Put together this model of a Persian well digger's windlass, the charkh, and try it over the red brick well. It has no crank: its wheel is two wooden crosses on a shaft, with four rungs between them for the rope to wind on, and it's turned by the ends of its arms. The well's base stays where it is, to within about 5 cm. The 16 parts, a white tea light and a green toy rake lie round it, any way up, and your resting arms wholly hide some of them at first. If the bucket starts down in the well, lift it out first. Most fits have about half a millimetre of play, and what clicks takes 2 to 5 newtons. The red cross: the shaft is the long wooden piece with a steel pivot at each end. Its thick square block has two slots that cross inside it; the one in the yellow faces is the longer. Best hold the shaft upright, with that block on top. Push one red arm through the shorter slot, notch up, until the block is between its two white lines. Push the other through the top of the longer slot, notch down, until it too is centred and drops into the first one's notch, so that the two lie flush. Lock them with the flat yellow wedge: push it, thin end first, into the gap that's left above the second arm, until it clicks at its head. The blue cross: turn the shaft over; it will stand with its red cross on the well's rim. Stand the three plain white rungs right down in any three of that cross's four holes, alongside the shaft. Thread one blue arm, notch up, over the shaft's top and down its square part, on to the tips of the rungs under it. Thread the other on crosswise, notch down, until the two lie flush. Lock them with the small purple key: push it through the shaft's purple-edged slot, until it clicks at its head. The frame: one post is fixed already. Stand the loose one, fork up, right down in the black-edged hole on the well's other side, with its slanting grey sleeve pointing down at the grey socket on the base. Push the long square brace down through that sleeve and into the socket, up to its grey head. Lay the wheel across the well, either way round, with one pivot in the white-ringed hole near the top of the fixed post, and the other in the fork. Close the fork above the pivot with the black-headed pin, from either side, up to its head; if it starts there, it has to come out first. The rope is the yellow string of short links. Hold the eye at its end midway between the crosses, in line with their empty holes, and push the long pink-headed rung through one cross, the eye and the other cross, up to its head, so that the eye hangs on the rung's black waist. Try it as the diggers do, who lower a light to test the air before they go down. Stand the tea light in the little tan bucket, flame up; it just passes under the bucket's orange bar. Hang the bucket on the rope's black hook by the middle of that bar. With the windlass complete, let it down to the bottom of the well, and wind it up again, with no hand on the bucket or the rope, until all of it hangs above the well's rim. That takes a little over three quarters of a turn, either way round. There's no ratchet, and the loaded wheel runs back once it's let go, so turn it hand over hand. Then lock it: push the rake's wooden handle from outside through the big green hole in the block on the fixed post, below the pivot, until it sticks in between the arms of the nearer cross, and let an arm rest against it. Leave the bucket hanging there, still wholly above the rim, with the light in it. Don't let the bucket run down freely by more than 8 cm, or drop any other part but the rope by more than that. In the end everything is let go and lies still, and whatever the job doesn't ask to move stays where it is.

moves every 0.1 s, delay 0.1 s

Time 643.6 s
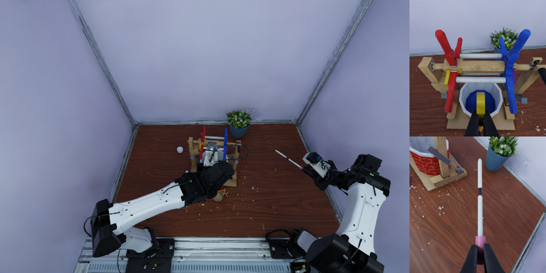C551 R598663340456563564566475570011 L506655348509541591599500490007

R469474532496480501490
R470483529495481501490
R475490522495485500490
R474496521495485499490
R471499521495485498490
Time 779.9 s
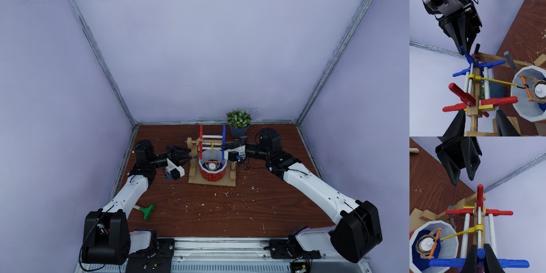C551 R515649358411529536503425566011 L484658353596508527500596474038

R504494510473499503490 L506501499507499501500
R504495510473499503490 L501502501504498500500
R504496511473499503490 L500503501
R504497511472499503490 L500504500
R504498511472499503490 L500506500
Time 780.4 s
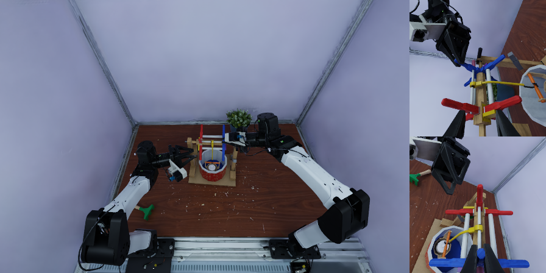C551 R515645363411537525504452588011 L486657353596505527499599483038

R504500512472499503490 L500505500
R504501512472499503490 L501502500
R505502512472499503490
R505503510474499503490
R504504507480499503490
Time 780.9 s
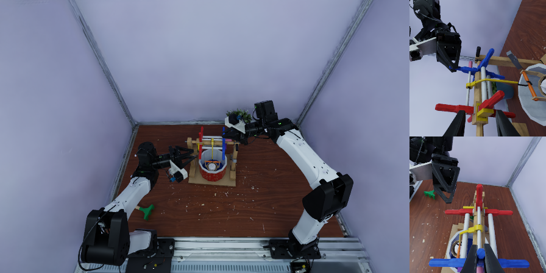C551 R516644368410542512506485599011 L486658353596506528499599483038

R505506505478499503490
R506507505475499503490
R505506506478499503490
R505506505483499503490
R504506503488499502490
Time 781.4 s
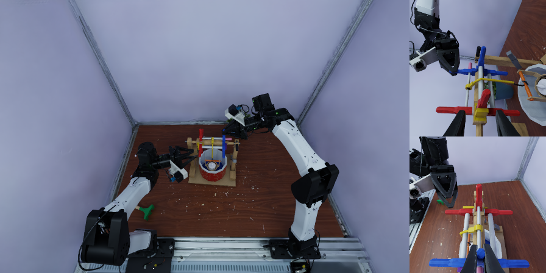C551 R516644372409542503506508599011 L486658353596506528499598483038

R504506502491499502490
R504505501493499502490
R504505500494499502490
R504505500495499502490
R504505500495499503490
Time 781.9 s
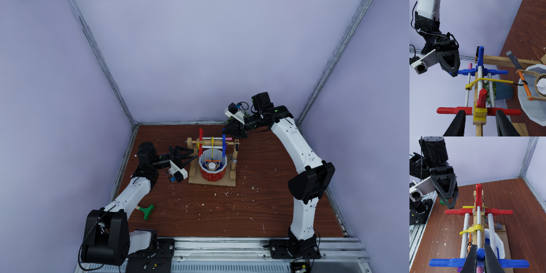C551 R516644373409542501507513599011 L486658353596506528499598483038

R504505500495499503490
R503505499495499502490
R502505499496499502490
R500505499
R499505499
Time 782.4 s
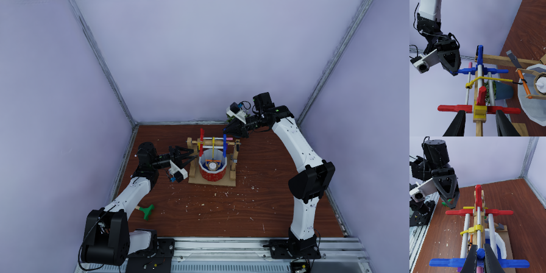C551 R517644373408540499506516599011 L486658353596506528499598483038

R499505499
R498504499
R498504499
R499504499
R500504500
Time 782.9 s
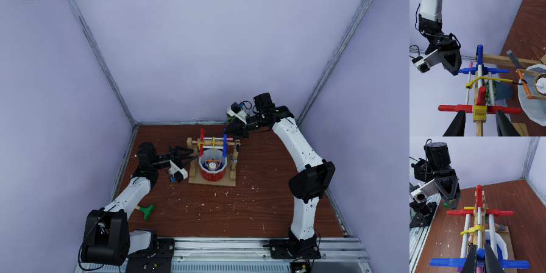C551 R518644373408539498505517598011 L486658353596506528499598483038

R500504500
R500504500
R500503500
R500503500
R500503500
R500503500
R500503500
R500503500
R500503500
R500503500
R500502501
R500502501
R500502501 L507501503502499500500
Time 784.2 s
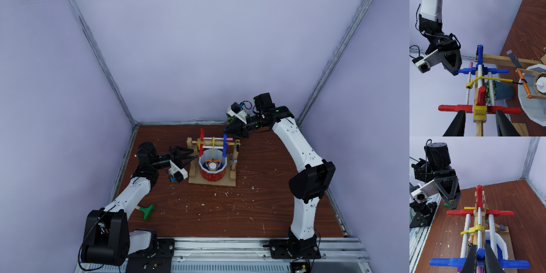C551 R518644373408538498505517598011 L486658353596506528499598483038

R500502501 L513501505503499500500
R500502501 L513501506504499500500
R500502501 L511501510503498500500
R500502501 L509503511502497500500
R500502501 L510502511501497500500
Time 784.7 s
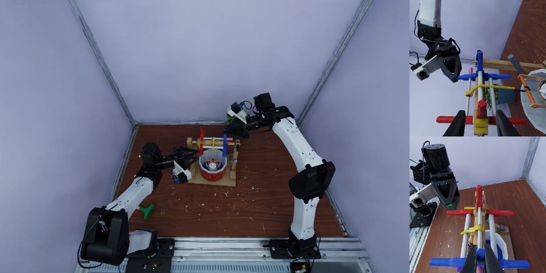C551 R518644373408538498505517598011 L491658352596505526499599485038

R500502501 L507501510501497500500
R500502501 L506500510
R500502501 L506500510
R500502501 L508500510501499500500
R500502501 L508499510
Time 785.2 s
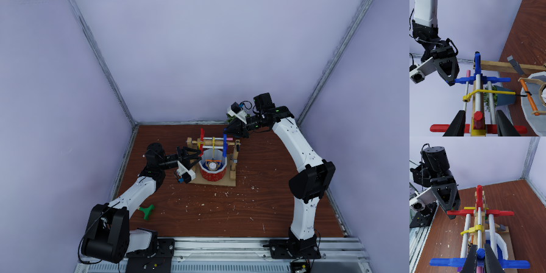C551 R518644373408538498505517598011 L494660353596506526498599485038

R500502501 L505497510501499500462
R500502501 L502494510503498499462
R500503501 L501494509502498499485
R500502501 L501499508501498500491
R500502501 L500499508501498500491
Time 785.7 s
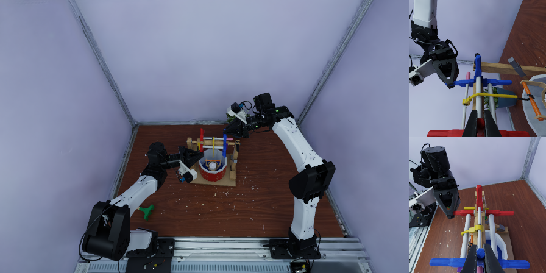C551 R518644373408538498505516599011 L496659353596505526498599485010

R500502501 L500500508501498500491
R500502501 L501499507
R500502500 L501499507
R500502500 L500499507
R500502500 L500500507
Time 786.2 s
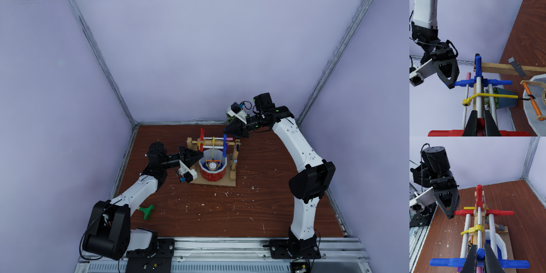C551 R518644373408539498505516599011 L496659353597505525498599486010

R500502500 L500499507
R500502500 L500499507
R500502500 L500500507
R500502500 L500500507
R500502500 L500500506
R500502500 L500500506
R500502500 L500500507
R500502500 L500500507
R500502500 L500500506
R500502500499501499517 L500500506
R500502500499501499517 L500500506
R500502500499501499514 L500500507
R498487499503498504500 L499500506
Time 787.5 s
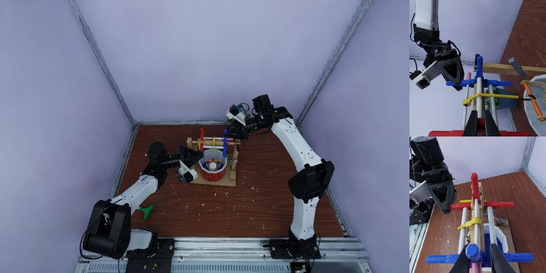C551 R518649373411545499509520598026 L496659353597505525499599487010

R498480498505498506500 L499500506
R498480499505498506500 L499500506
R508475498505497507500 L499500506
R518470498506496507500 L499500506
R526471497505496506511 L499500506
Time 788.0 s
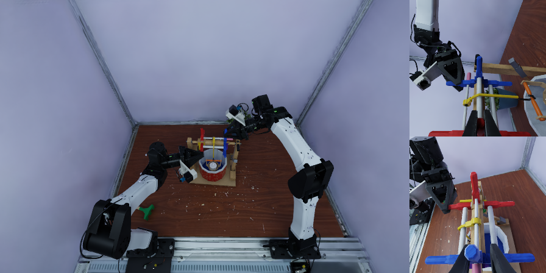C551 R519647373410544500509519598026 L496659353597505524499599487010

R531482496503497504511 L499500506
R520496491505496503506 L499498503496499500491
R509501487510495503500 L499496499492500501491
R501501484516495503500 L499492500486500501491
R498489483523495505500 L499489501481499501491
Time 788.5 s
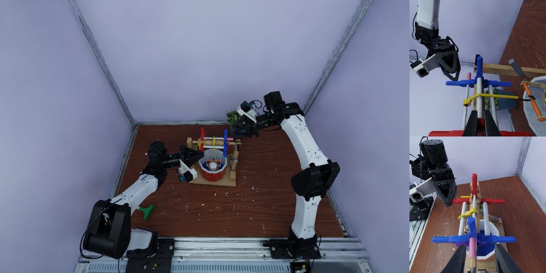C551 R528645374409541502508513599037 L496659353597506524498599483010

R497482483528496507500 L498487503477499502491
R496483485529497507500 L498487504475499502491
R497488485529498507500 L497487505474499502491
R499489486529499507500 L497487506475499502491
R499490486529499507500 L497488506475499502491
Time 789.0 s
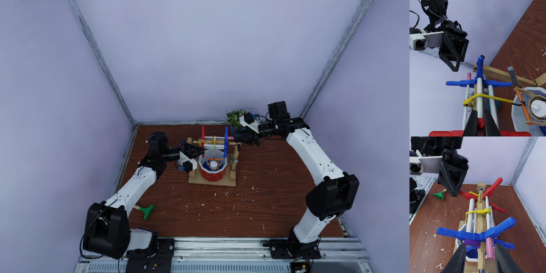C551 R528646367407536509505489599037 L497653355597514520496590456010

R499488486530499507500 L497488506475499502491
R493488490526499506500 L497489507476500502491
R488490494522499505500 L496490508476500502491
R489489499515500503500 L495494505483499501491
R494491501510501502500 L495495505484499501491
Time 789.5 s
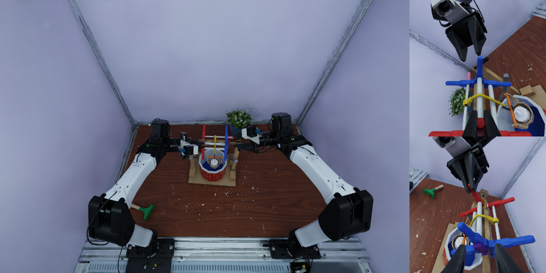C551 R526646361405527515505465593037 L498648358596523514494570429010

R499491502507502501500 L494496506485499501491
R501493500505501501500 L494495506484499501491
R501495498503501501500 L494497505482499501491
R501495498 L493498504479499501491
R501496498 L493498505482499500491
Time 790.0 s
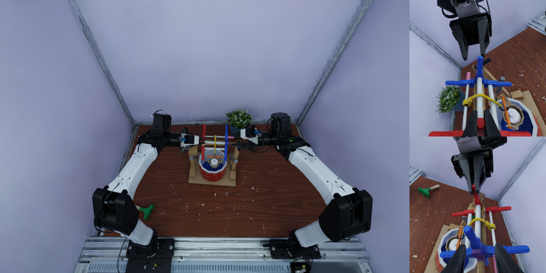C551 R525645362405525517506460591037 L498646361596527510492555417010

R500496499 L493498504486499500491
L493499503491499500491
L493500502494499500491
L493501500496499499491
L493501500497499499491
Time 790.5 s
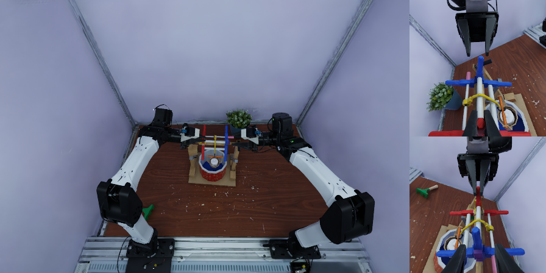C551 R526643362405524518507458590037 L499645363595529506492545411010

L493501500497499499491
L493501500
L494501500
L496501499
L498501499
L499501498
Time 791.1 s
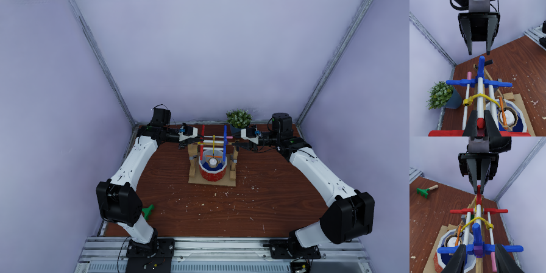C551 R525644362405524518507458590037 L497645363596529507493543410010

L499502498
L499502498
L500502498
L500501499
L500501499
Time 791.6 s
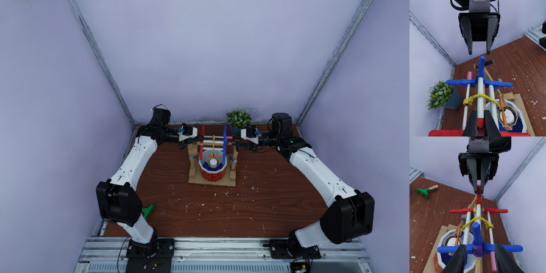C551 R525644362405524518507458590037 L497645363596529507494543410010

hold
hold
hold
hold
hold
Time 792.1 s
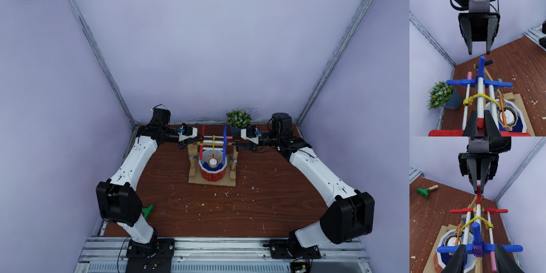C551 R525644362405524518507458590037 L497645363596528507493543410010

hold
hold
hold
hold
hold
hold
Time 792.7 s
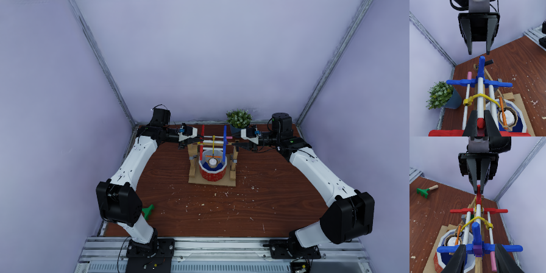C551 R525644362405524518507458590037 L497645363596528507493543410010

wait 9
R493501500504501500500
R487502501507502500500
R487501502508502500500
R489495504508502501500
R492492505508503502500
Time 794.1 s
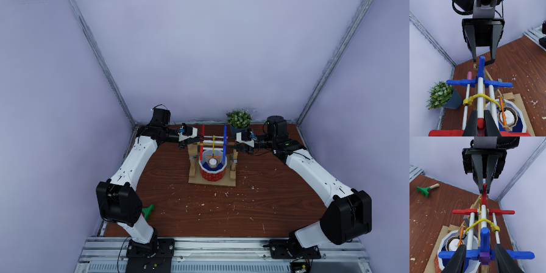C551 R522647361405525518505457590037 L497645363596528506493543410010

R491495504506502502500
R494496503505502501500
R494494504504501501500
R494495504503501501500
R492496504503500501500
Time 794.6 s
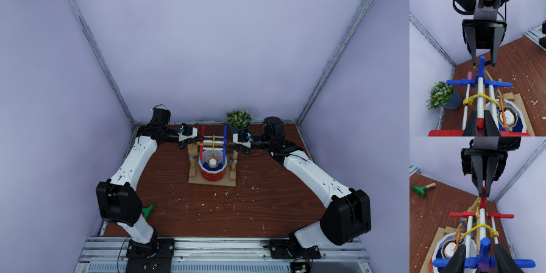C551 R519647361405525520506454588037 L497645363596528506493543410010

R491497505
R494497506502501501463
R497497507502501501463
R499498505501501501485
R498500503500500501490
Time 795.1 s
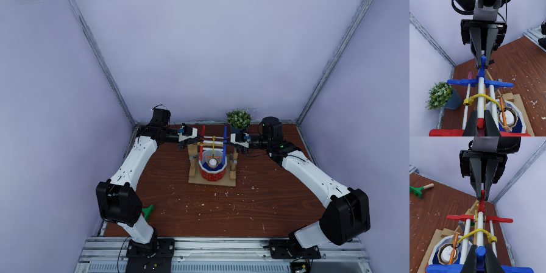C551 R517646361405524521507452587011 L497645363596528506493543410010

R498500503500500501490
R498500503500500501490
R498500503
R498500502
hold
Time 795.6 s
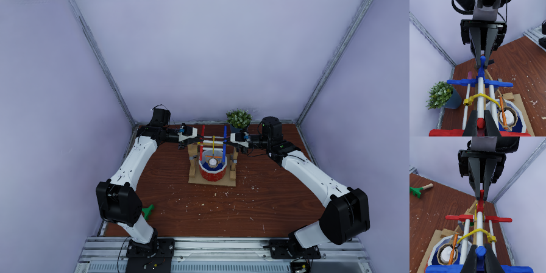C551 R517646362405523521508452588011 L497645363596528506493543410010

hold
hold
hold
hold
hold
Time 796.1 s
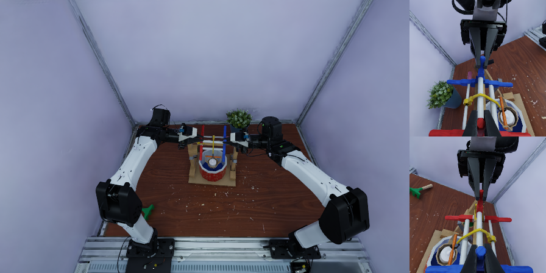C551 R516646362405523521508452588011 L496645363596529507494543410010

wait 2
L500501500500500500518
L500501500500500500518
L500500500501501500515
L502493500504502498500
L502491501505503497500
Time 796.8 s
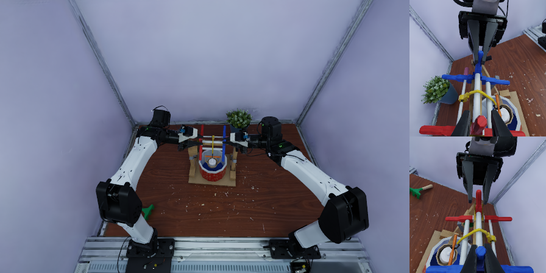C551 R516646362405523521507452587011 L496647363595532507494538408027

L502491501505503497500
L492488501505502497500
L482485499504502497500
L470483497503500498500
L463486494500499499500
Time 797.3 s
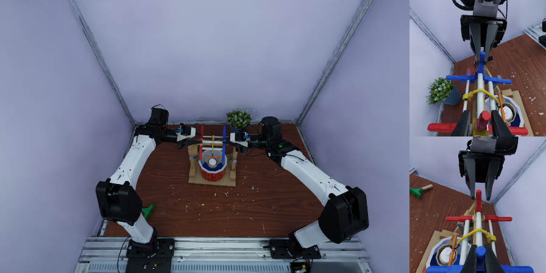C551 R516646362405523521507452587011 L493645364595530508494542409027

R502501499493500499490 L465491488494494503507
R502502499485500500490 L470496483490489505507
R502500502479500500490 L477500481487485507500
R503499505474500501490 L480500480486481509500
R503499507470500502490 L482501482486477509500
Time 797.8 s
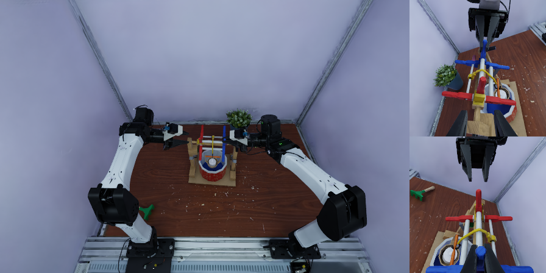C551 R516646363405525519508460591011 L481643362592535517503536407033

R504499508469500502490 L482506487485475508500
R504500509468500502490 L482509493485472506500
R504500509468500502490 L482509497487471505500
R505501510468500502490 L482509499488470503500
R505501510468500502490 L482507500489470502500
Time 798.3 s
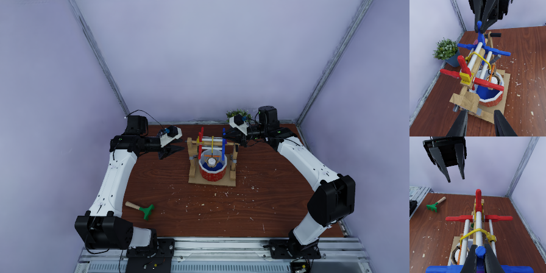C551 R516644368404527511508491599011 L475645356581548534528520406033

R505502510468500503490 L482506500490470500500
R505503510468500502490 L483507500491470499500
R504504510469500502490 L483508499491470498500
R505504511470501502490 L483507500492470497500
R505505510473501502490 L482507500493469495500
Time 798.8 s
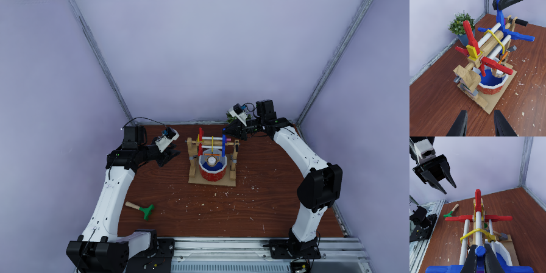C551 R516645374404526501508524597011 L470650353566556551558507419033

R504505510475501502490 L481508500494469495500
R504505509480501501490 L481508500495470494500
R504504507485501501490 L482505501496473494500
R504503505489501501490 L484504502497477495500
R504503504493501500490 L487502503499480496500
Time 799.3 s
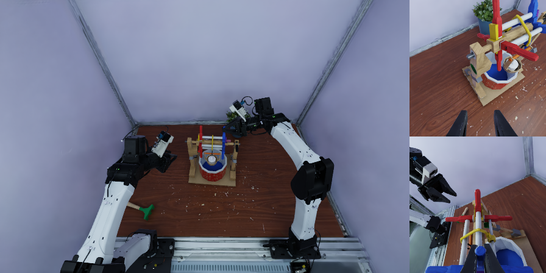C551 R517646377403524496508546589011 L464655351550560563581495441033

R504502503495501500490 L489501502500483497500
R503502503496501500490 L490501501501485497500
R504501503497501500490 L490500501501486497500
R504501503497501500490 L490500501501487497500
R503501502 L492498502502489498500
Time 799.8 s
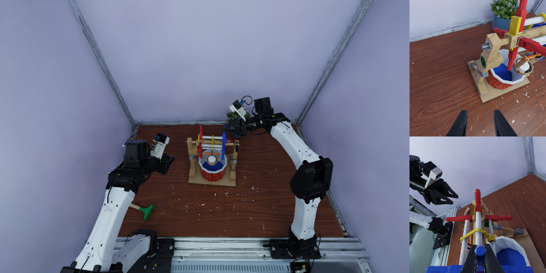C551 R517646378403524496508549587011 L461658350541562567589488456033

R502501501 L494497502503492499500
L496495503504495499500
L497494503505496499500
L497494503505497500500
L497493503505497500500
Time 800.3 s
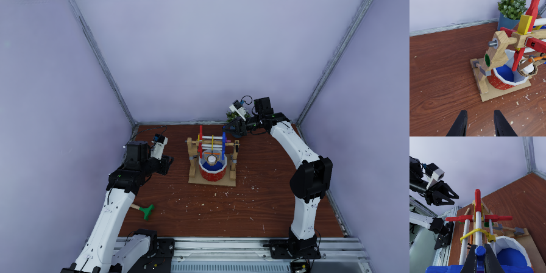C551 R517647378403524495508550586010 L460659350538563568591486462033

L498493502505498500500
L499496502503499500500
hold
hold
hold
